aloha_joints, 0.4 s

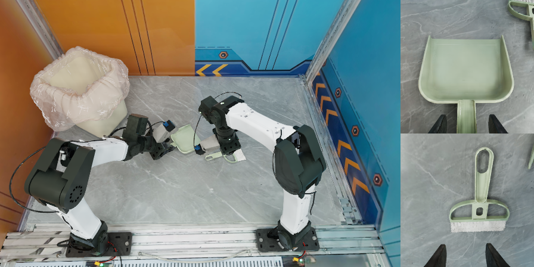R joints 35 110 88 -71 10 -72, 303 -127 90, 6 -18 -98, 95 31 0, 41. L joints -20 100 46 4 29 29, 348 93 45, 37 -64 -68, -86 -51 1, 42. Camera -110 1 851, 53 -3 -85, -3 -100 2
[-0.350, 1.749, 0.800, 0.069, 0.499, 0.504, 0.45, 0.608, 1.927, 1.538, -1.231, 0.175, -1.264, 0.44]

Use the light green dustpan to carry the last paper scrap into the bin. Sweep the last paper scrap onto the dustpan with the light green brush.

[-0.349, 1.679, 0.849, -0.050, 0.496, 0.509, 0.46, 0.608, 1.927, 1.538, -1.231, 0.175, -1.264, 0.44]
